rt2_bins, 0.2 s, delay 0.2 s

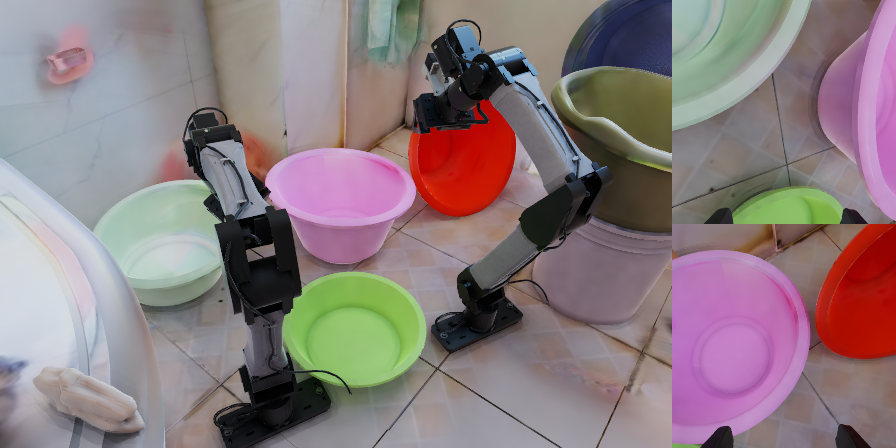R 248 -230 366, 66 -9 -74, -18 -98 -5, 58. L 297 152 241, 34 -35 -88, 21 -88 43, 59. Camera -491 362 875, 68 -35 -64, -45 -89 0

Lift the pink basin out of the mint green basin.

0 128 128 128 129 127 129 93 130 115 123 114 133 132 95
